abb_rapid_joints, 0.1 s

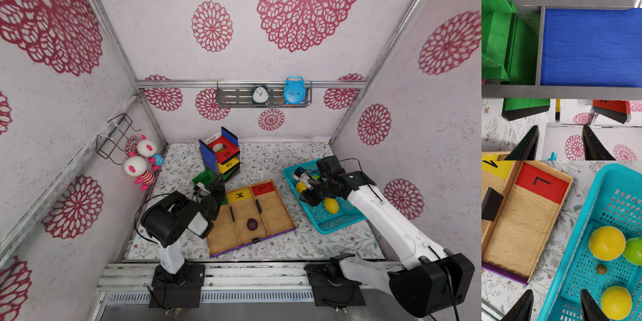R joints 12 74 65 -61 -9 -26, 266 -218 170, 30 21 -93, 65 -76 3, 50. L joints -31 107 20 86 -19 -92, 375 151 132, 98 -19 -1, 1 0 100, 48. Camera -61 61 800, 64 0 -77, -1 -100 0
T_ROB_R: MoveAbsJ [12.4,74.4,64.7,-60.9,-9.4,-25.9], vmax, fine, tool0;
T_ROB_R: g_MoveTo 49.9;
T_ROB_L: MoveAbsJ [-30.7,107.4,19.9,86.2,-19.5,-92.2], vmax, fine, tool0;
T_ROB_L: g_MoveTo 48.3;

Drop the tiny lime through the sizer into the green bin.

T_ROB_R: MoveAbsJ [1.5,78.6,68.4,-65.4,-16.2,-45.6], vmax, fine, tool0;
T_ROB_R: g_MoveTo 48.8;
T_ROB_L: g_MoveTo 49.6;
